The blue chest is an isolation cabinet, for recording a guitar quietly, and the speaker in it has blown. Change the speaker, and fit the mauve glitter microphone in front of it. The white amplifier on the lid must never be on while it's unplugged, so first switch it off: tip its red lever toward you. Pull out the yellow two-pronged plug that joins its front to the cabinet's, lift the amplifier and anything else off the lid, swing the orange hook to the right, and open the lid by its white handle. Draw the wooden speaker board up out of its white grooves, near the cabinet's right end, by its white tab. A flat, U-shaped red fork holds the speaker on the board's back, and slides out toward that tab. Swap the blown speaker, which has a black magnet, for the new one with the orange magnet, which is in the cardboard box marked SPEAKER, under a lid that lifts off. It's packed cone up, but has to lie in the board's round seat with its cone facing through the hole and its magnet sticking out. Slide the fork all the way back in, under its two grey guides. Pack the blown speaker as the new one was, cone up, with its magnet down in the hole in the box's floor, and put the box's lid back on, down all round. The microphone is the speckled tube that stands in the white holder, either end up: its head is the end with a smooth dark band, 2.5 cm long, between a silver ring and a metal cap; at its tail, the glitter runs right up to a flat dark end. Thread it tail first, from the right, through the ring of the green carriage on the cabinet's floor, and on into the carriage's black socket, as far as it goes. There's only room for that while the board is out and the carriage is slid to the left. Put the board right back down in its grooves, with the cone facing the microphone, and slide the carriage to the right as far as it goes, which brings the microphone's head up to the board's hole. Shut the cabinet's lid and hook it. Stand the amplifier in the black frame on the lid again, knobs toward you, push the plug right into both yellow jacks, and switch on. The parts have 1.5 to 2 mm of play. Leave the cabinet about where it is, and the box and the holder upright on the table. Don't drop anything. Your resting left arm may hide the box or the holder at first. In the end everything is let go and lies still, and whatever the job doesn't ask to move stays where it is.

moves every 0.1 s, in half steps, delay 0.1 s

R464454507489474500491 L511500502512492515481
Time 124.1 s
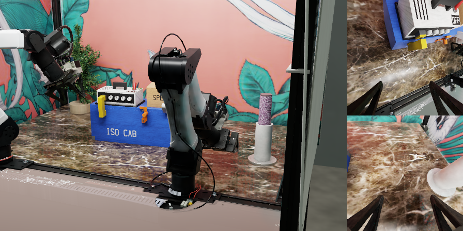C515 R544619571550560563583489445093 L418586596549585521581465452093

R428408512479450501491 L525500503526484529481
R399364521475428501486 L534498511542474533471
R380362517467416502490 L530490529557460528480
R371398497452412503485 L536484544571448514477
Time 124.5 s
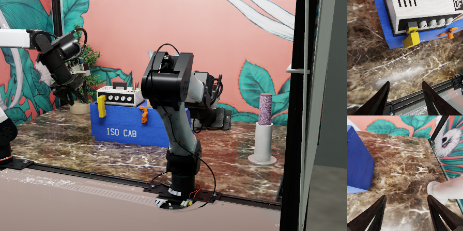C515 R536599576538558572592485464079 L423588591537588528584481449060

R364418485446410505490 L552474553581444499486
R365412482451408506486 L562482569572450488493
R366400484459408505490 L565492582561456481500
R366394484466406506485 L540490573542466482500
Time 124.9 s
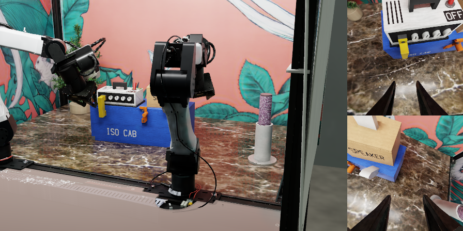C515 R518578580507571570598482508060 L433590594525577559591502460042

R366392484469406508490 L520486548529478487500
R371412497474408510488 L505482530517486489500
R375434509474410512492 L498484522512488493500
R384482537478414515495 L494490517509490496500
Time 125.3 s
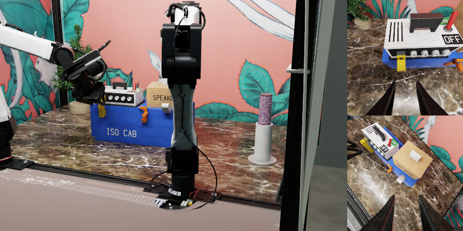C515 R498557586474578557582486556042 L437590600524568570595500468042

R390512565483418517500 L492494514508492499500
R397542590488422519500 L493496511506494500500
R399550606494426524500 L496500506
R399548619502428527500 L497502503
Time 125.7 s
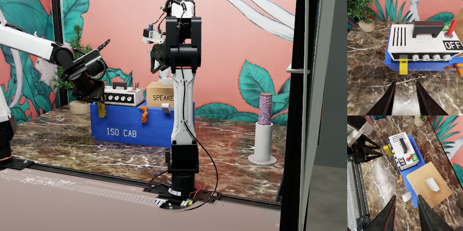C515 R484563602452580536556497583041 L437588602522565573596500471042

R398544622505430530500
R424522571504450526500
R450506515499468520500
R472486470495482515500
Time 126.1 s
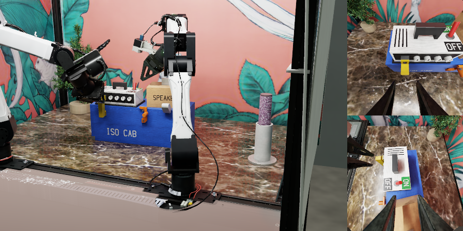C515 R475573621438575523534499594041 L436588602521565573596500472042

R479472472500488513500
R481472479500492511500
R484474480499494509500
R487476483501496508500
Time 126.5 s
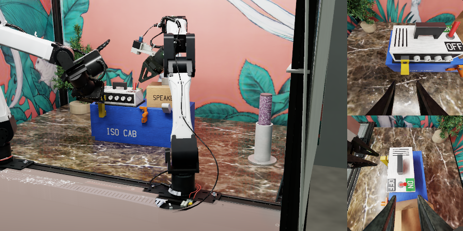C515 R473572619436574520531501595041 L436588602521565573596500472042

R489482489502496506500
R493488492
R496498495
R500504500
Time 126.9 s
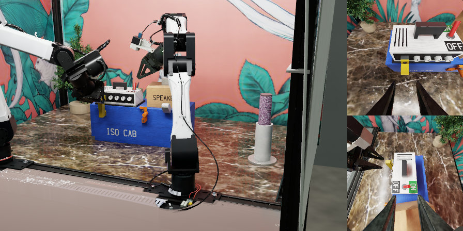C515 R472569618433571520529500596041 L436589602521565573596501472042

R503506501
R503506501
R503506501
R503506501
R503504501
hold
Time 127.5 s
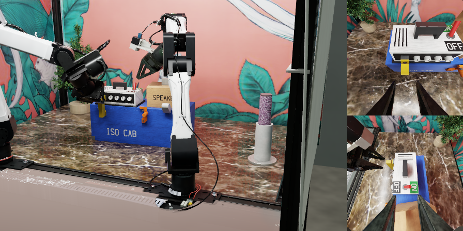C515 R472569617433571519529501596041 L436589602521565573596501472042

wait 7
R488516507
R472532511
R466542511
R465540515
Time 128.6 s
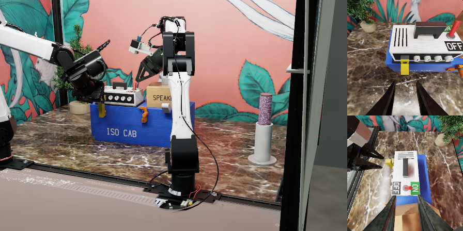C515 R469574617432572517527503596041 L436589602521565573596501472042

R477526517
R487514518506504498500
R492502507506504498500
R492498496
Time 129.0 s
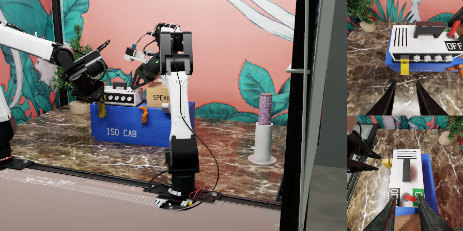C515 R466579619432572518527502596041 L436589602521565573596500472042

R491496486
R489494483
R490490485
R489488483
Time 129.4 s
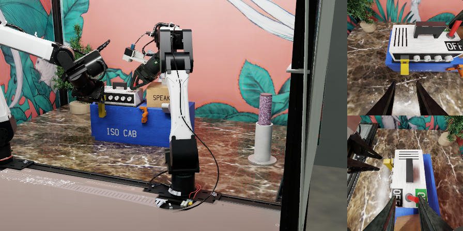C515 R465578616433572520528500596041 L436589602521565573596500472042

R489488481
R490490480
R492492484
R491494482
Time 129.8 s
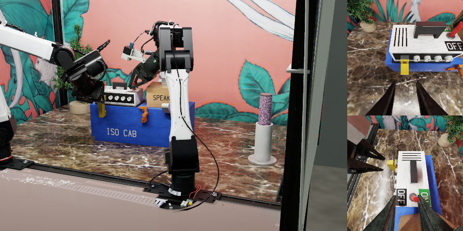C515 R465577614433572520528499596041 L436589602521565573596500472042

R489498481
R489498481
R489500483494502500500
R490500485492502501500
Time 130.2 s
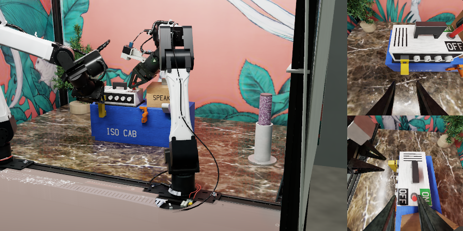C515 R465576613434571522529497596041 L436589602521565573596500472042

R491502486492502501500
R491502486492500501500
R491502486494500500500
R492502486494500500500
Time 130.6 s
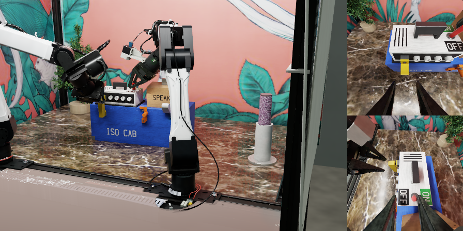C515 R464576613434572522529498596041 L436589602521565573596500472042

R493502488494500500500
R495502491
R498502494
R498502494
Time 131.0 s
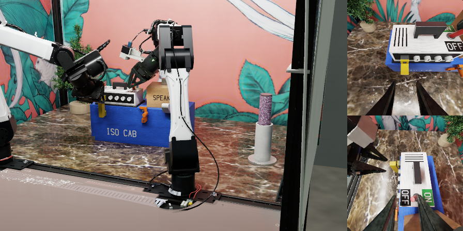C515 R464576612434572521530499595041 L436589602521565573596500472042

R497502497
R497502497
R499502496
R499502496
R497502497
R499502496
hold
R499502496
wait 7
R514484508
R530466517
R548448518
R563446519
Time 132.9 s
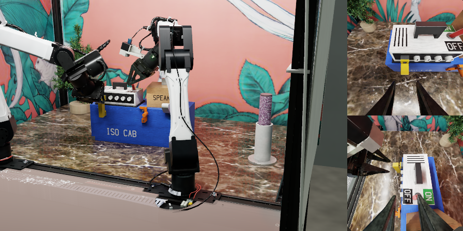C515 R464572611433572518528502596041 L436589602521565573596501472042

R580436502506522493500
R587422480507542489500
R590440460510560486500
R598450453517572483500
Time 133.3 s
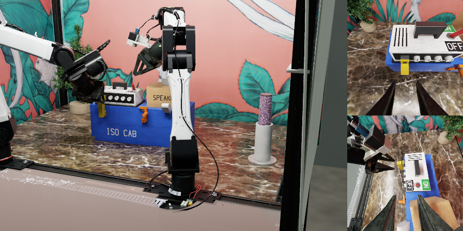C515 R472562603435574520538509592041 L436589602521565573596501472042

R607490460523582483500
R613518483530588484500
R617546499536594488500
R620548506541596491500
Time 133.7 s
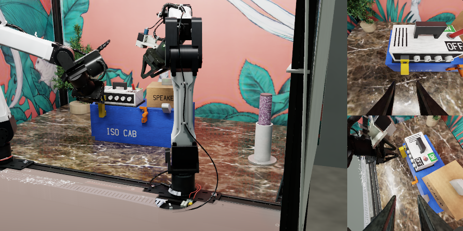C515 R481565585448578535564508577041 L436589602521565573596501472042

R622540507547600495500
R624526507553602499500
R625520504556604502500
R627518497558604506500
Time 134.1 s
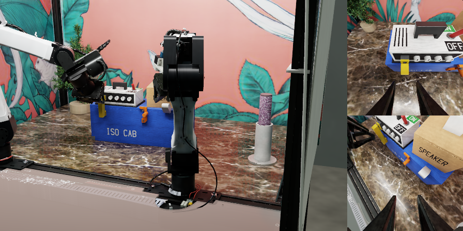C515 R495584570471575560592504540041 L436589602521565573596501472042

R602488521552578502500
R578460543544554498500
R557436562538534494500
R549444556531526492500
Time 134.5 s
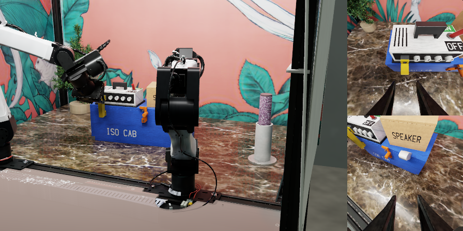C515 R502588567485567573599505516041 L436589602521565573596501472042

R544450550528522489500
R543452546526520490500
R537454542526516490500
R526456535524510491500
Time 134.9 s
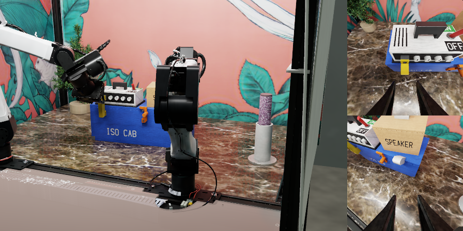C515 R506587569492565576600503509041 L436589602521565573596501472042

R515460529521506494500
R506466521516502496500
R501474515512500498500
R499480509508498499500
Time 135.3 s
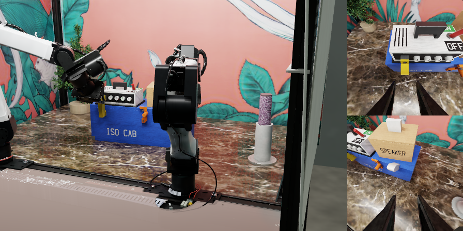C515 R508583572496560580600500506041 L436589602521565573596501472042

R498488505
R496492501
R497498499
hold
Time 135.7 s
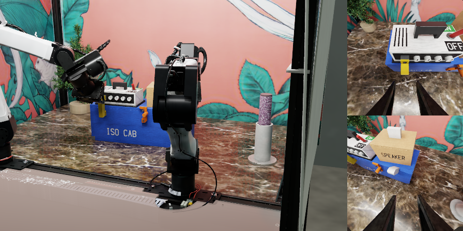C515 R508581573496557582600499506041 L436589602521565573596501472042

R497502499
R497502499
R497502499
hold
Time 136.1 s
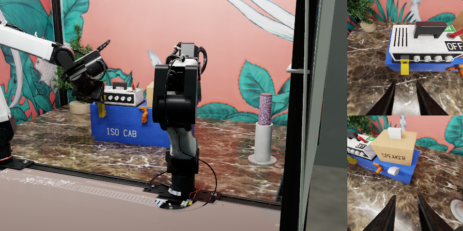C515 R508581573495557582600500506041 L436589602521565573596501472042

hold
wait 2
L502508512
L504516522
L505520526
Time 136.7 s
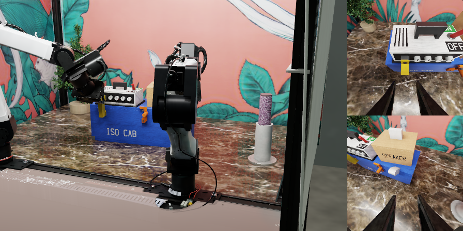C515 R508581573495557582600499507041 L436589603520565573596501473042

L511520524
L516516520
L517512517
L515508511
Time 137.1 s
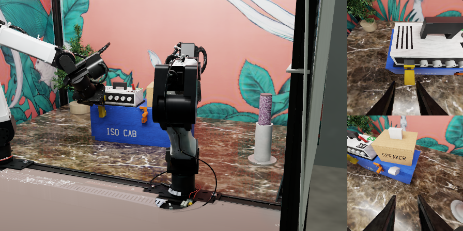C515 R508581573495558582600500507041 L436593607519565573596502473042

L515508511
L513508512
L512512515
L511510513
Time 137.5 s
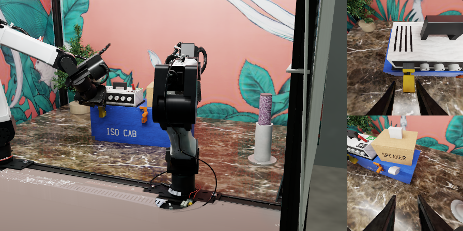C515 R508581573495558581600500507041 L437594608520565573596502473042

L512506508
L511502507
L510502503
L508502504
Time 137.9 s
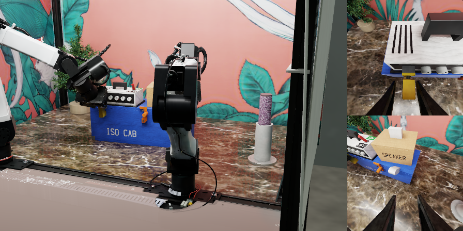C515 R508581573495558581600500507041 L437595609520565573596501472042

L507502502
L507502502
L505502502
hold
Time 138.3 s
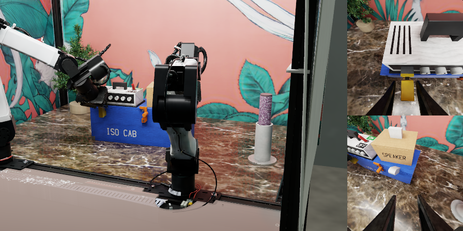C515 R508581573495558581600500507041 L438595609521565573596501472042

hold
hold
hold
hold
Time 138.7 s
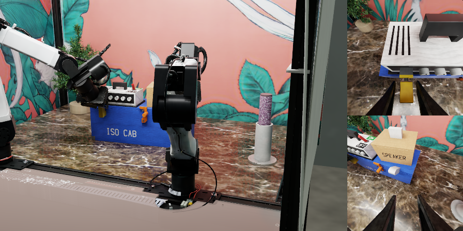C515 R508581573495558581600500507041 L438595610522565573596500471042

hold
L499500498500500500460
L499500498500500500460
L500500500500500500481
L500500500500500500484
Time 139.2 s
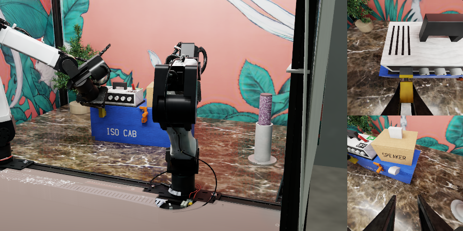C515 R508581573495558581600500507041 L438595610522565573596500471016

L499500498500500500484
L500500500500500500484
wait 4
L498500494
L496500489
L494500485
L491500482
L490500478
L488500474
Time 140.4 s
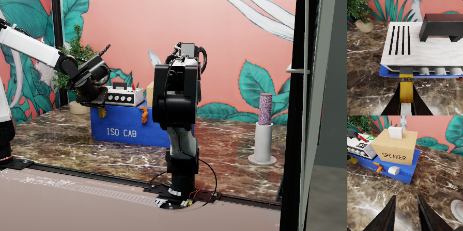C515 R508581573495558581600500507041 L438595609521564574596500472016

L487500471
L500500500500500500490
L500500500
hold
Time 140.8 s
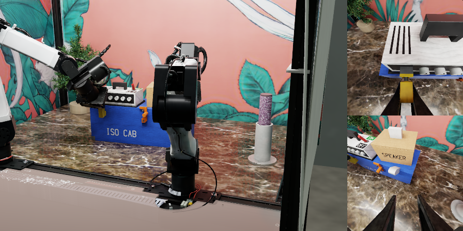C515 R508581573495558581600500507041 L438595609521564574596500473016

L503500497
L503498497
L502496499
L503496501
L501494502
L501494502
L501494502
L503494501
L501494502
L503494501
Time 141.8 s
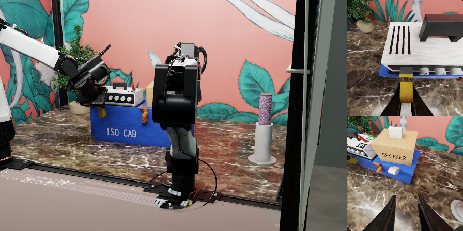C515 R508581573495558581600500507041 L438595609521564574596500472016

L503494501
L501494502
L501494502
L501494502
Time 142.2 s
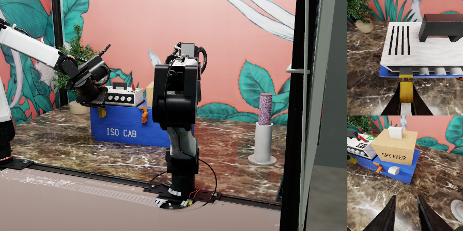C515 R508581573495558581600500507041 L438595609522564573596501471016

L501494502
L501494502
L501494502
L500496500
L502496499
L500496500
L500496500
L501496502
L500496500
L500496500
L501496502
L501496502
L500496500
L500496500
L500496500
hold
L500496496
L498496490
L496496489
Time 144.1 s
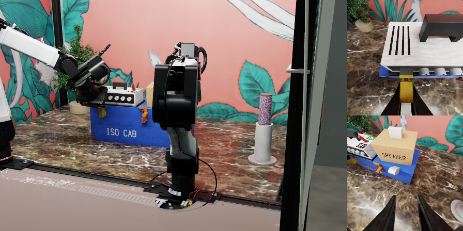C515 R508581573495558581600500507041 L438595609522565573596500472016

L494496485
L494496485
L495496487
L495496487
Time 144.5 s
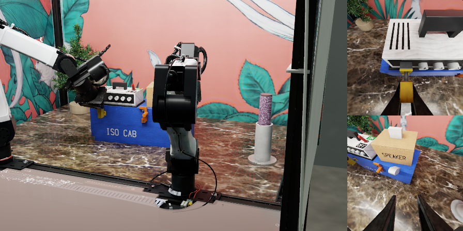C515 R508581573495558581600500507041 L437595607521566572596500471016

L494496485
L495498487
L492498486506498498490
L494496485506498498490
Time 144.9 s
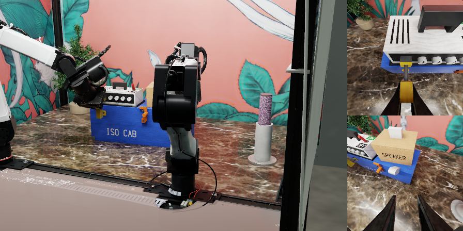C515 R508581573495558581600500507041 L437595604521566572596500471016

L495498487506498498490
L493500488
L489504489
L488508490
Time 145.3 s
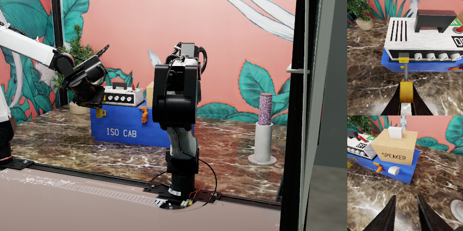C515 R508581573495558581600500507041 L437593602524564573596497471016

L482512487502496506490
L480516486501496508490
L480516486501498508490
L480516493502498510490
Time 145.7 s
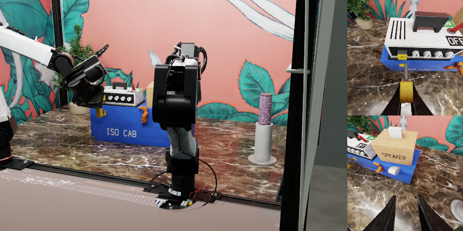C515 R508581573495558581600500507041 L437592599525564573596496471016

L482516498502498510490
L481518501502498510490
L483518500502498510490
L483518500502498510490
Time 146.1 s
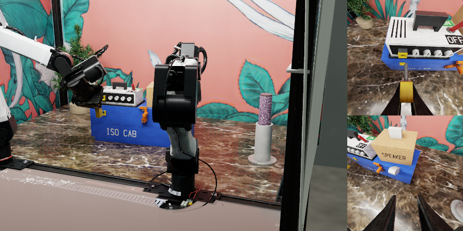C515 R508581573495558581600500507041 L437593599524564573596496472016

L485514501502498510490
L491510499502500506490
L496508500
L497506499
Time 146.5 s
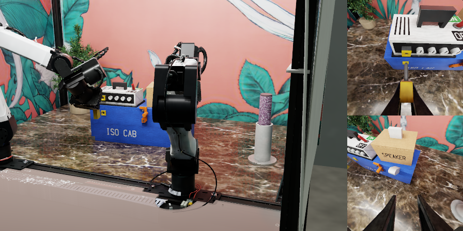C515 R508581573495558581600500507041 L435594599521564574596500472016

hold
L504498500
L504498500
L504498500
L504498500
L504498500
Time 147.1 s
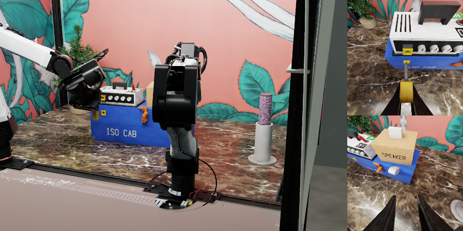C515 R508581573495558581600500507041 L435594599521564574596500472016

hold
hold
hold
hold
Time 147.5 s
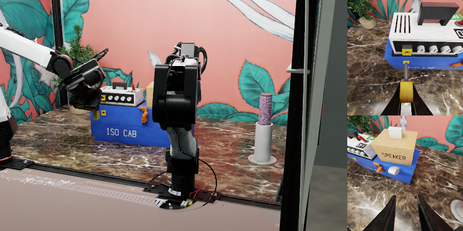C515 R508581573495558581600500507041 L435594599522563574596499472016

L485522478483532517490
L469544456468566534490
L453562432457598540490
L450570418454616537490
L460578410460624526490
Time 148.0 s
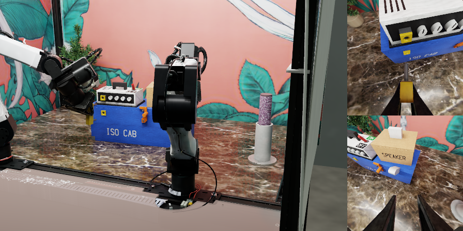C515 R508581573495558581600500507041 L429599595531574559585506448016

L469582405467626515490
L488578421476596505490
L509566439485566495490
L526540460490540491490
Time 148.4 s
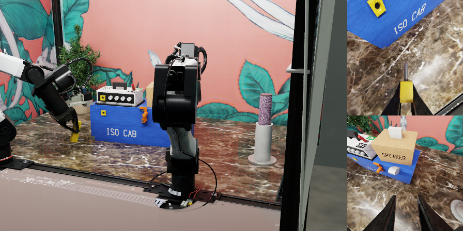C515 R508581573495558581600500507041 L419614585542587528549504413016

L528524477493522488490
L527510486495514487490
L523512487496510489490
L517514487495508491490
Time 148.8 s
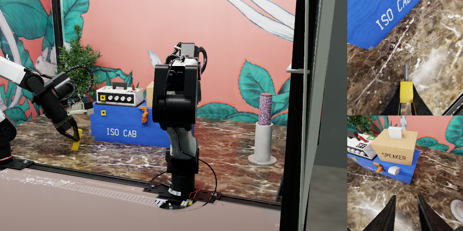C515 R508581573495558581600500507041 L421618584545586525543504410016

L515516488493506492490
L513510489493506492490
L513506489493506492490
L512504487493506494490
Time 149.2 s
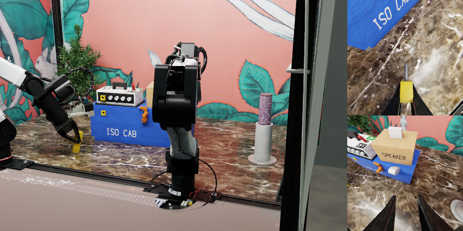C515 R508581573495558581600500507041 L421620584546585525543503410016

L510504486493506494490
L508504486492506496490
L508504486492506496490
L506504487492506496490
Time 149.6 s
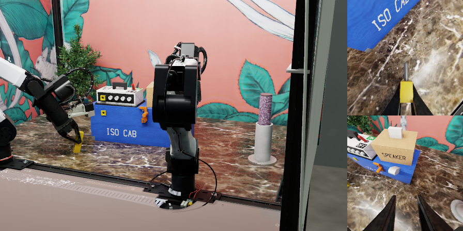C515 R508581573495558581600500507041 L422620584548585524542502409016

L503504490495504498490
L500504494
L499504496
L497504497
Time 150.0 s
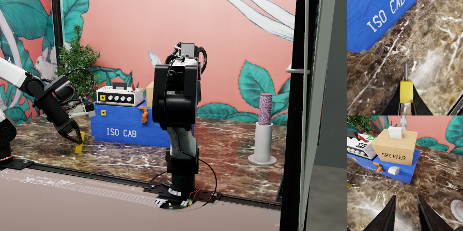C515 R508581573495558581600500507041 L423620583550584522540500408016

L497504497
L495504498
L496502500
L496504500
L497504499
L496504500
L497502499
L497504499
L497502499
L497502499
L497502499
L497502499
L497502499
L497502499
L497502499499500503529
L497502499499500503529
L497502499501500502523
L504492505
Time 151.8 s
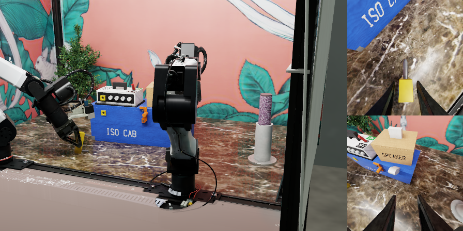C515 R508581573495558581600500507041 L421622581547586519540499408044

L509488507504498494500
L510488509504498494500
L509488507504498494500
L509488507504500494500
L511488507504500494500
L508492505
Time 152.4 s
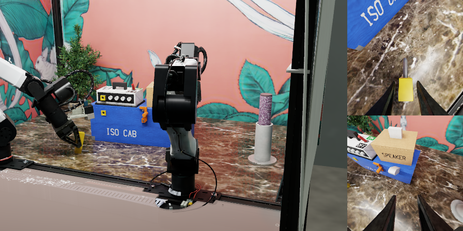C515 R508581573495558581600500507041 L422621582548585520540499408044

L506494504
L503496503
L503496501
hold
